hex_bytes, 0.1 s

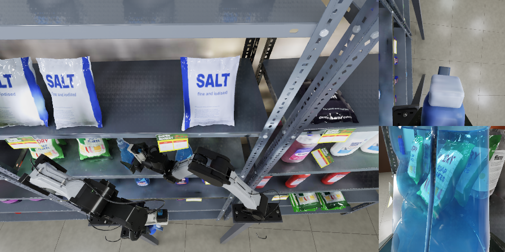R -291 881 435, -91 5 40, 40 -3 92, 91. L -145 767 110, 40 90 -14, 1 -15 -99, 31. Camera 1358, -1 83 55, 100 1 0

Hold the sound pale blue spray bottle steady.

7F67F88008077F27FD7228077F9802800800800FFF
